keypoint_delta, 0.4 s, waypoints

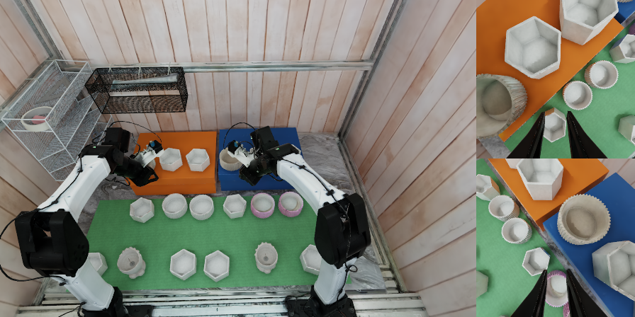R 11 712 524, -46 82 35, 59 -2 81, 29. L -314 716 521, 31 88 36, 74 1 -67, 29. Camera 885, -1 77 64, 100 1 0

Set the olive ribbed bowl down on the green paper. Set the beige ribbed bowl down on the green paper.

R439475548500500511517503509 L461470543498502499485505496
